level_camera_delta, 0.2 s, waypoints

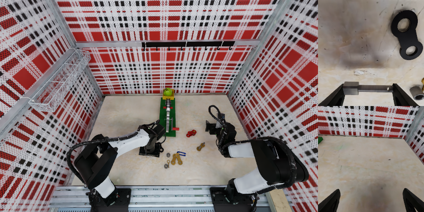R 363 707 447, 7 34 94, 100 -7 -5, 93. L -61 764 256, -2 100 -2, 99 1 -12, 69. Camera 806, -1 77 64, 100 1 0

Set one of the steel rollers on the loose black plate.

R500500500 L498511502502491501484
